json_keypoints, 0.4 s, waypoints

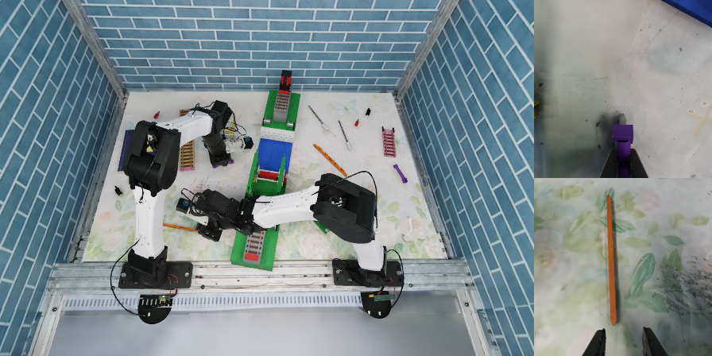R 143 191 61, 19 66 -72, 96 -26 0, 30. L 387 137 19, 3 -13 -99, -97 -23 0, 9. Camera -171 13 890, 49 -3 -87, -1 -100 2
{"right": {"points": [120.7, 111.5, 147.9, 119.0, 197.8, 60.9, 167.0, 184.7, 61.2]}, "left": {"points": [382.9, 152.6, 137.5, 372.8, 133.2, 18.6, 401.3, 139.9, 18.7]}}

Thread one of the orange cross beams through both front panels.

{"right": {"points": [117.7, 112.2, 145.1, 110.3, 201.8, 61.8, 159.5, 191.2, 61.2]}, "left": {"points": [383.1, 152.6, 137.5, 377.3, 134.3, 18.7, 396.8, 138.9, 18.7]}}
